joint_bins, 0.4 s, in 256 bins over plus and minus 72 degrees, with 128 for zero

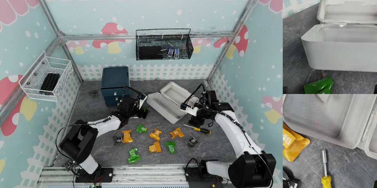R joints 2 73 63 -59 -12 -62, 280 -260 162, 34 22 -91, 87 -43 22, 89. L joints -34 94 50 18 10 5, 378 21 140, 64 -63 -44, -70 -72 0, 92. Camera -119 45 883, 63 0 -78, -1 -100 0

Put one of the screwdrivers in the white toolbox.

89 151 130 124 122 84 247 128 128 128 128 128 128 255
